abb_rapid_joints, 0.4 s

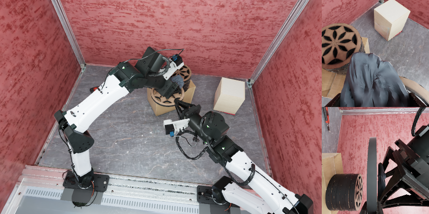R joints 42 51 41 9 0 -89, 259 -70 327, 74 67 -3, 3 1 100, 9. L joints -44 105 124 -60 4 3, 341 -43 343, 49 -56 -66, -75 -66 0, 74. Camera -159 -31 904, 56 3 -83, 10 -99 3
T_ROB_R: MoveAbsJ [41.9,51.5,40.6,9.3,-0.4,-89.0], vmax, fine, tool0;
T_ROB_R: g_MoveTo 9.3;
T_ROB_L: MoveAbsJ [-44.0,105.3,123.9,-59.7,4.2,2.7], vmax, fine, tool0;
T_ROB_L: g_MoveTo 73.5;

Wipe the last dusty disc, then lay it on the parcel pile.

T_ROB_R: MoveAbsJ [41.6,51.4,41.0,10.4,1.1,-89.7], vmax, fine, tool0;
T_ROB_R: g_MoveTo 0.0;
T_ROB_L: MoveAbsJ [-42.6,88.2,103.1,-58.6,5.5,4.7], vmax, fine, tool0;
T_ROB_L: g_MoveTo 32.2;
